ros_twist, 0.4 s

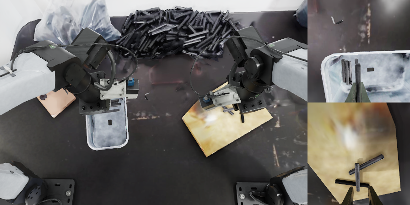R 238 -219 57, 5 0 -100, 96 26 5, 25. L 223 131 73, 3 -23 -97, -99 -12 -1, 6. Camera -31 -12 706, 38 3 -92, 2 -100 -2

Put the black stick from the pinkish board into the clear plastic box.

right_twist: {linear: {x: -0.002, y: -0.001, z: -0.026}, angular: {x: 0.00, y: 0.01, z: 0.02}}
right_gripper: {position: 0.026}
left_twist: {linear: {x: -0.004, y: 0.003, z: -0.064}, angular: {x: 0.01, y: 0.02, z: 0.00}}
left_gripper: {position: 0.000}
